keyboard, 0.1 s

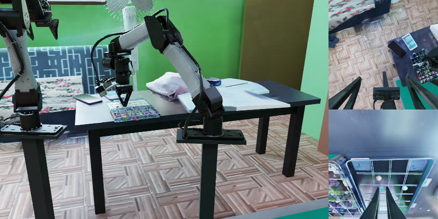R -172 376 1203, 1 100 0, -33 1 95, 12. L -486 97 1215, 5 89 45, 100 -3 -6, 92. Camera 393, 0 32 95, 100 0 0

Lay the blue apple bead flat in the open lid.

R> x4
